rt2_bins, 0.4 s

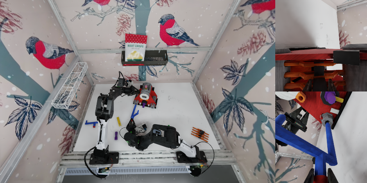R 259 113 73, 100 4 -9, -7 -25 -97, 18. L 520 60 126, 21 -87 -44, -15 -47 87, 22. Camera -124 54 897, 64 1 -77, -1 -100 -2

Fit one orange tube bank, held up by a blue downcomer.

0 131 128 128 129 126 127 244 128 128 128 128 128 128 199
